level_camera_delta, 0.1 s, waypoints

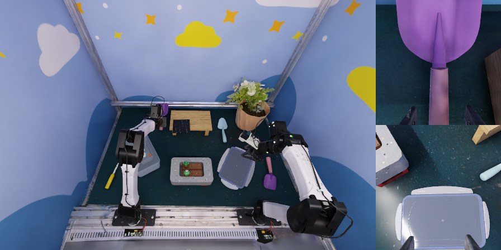R 305 676 382, -48 82 30, 52 0 86, 47. L -168 821 691, 4 75 66, 100 -3 -3, 46. Camera 880, 2 78 63, 100 -2 0

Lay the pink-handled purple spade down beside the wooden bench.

R500501499500499500501 L492536488491498503501
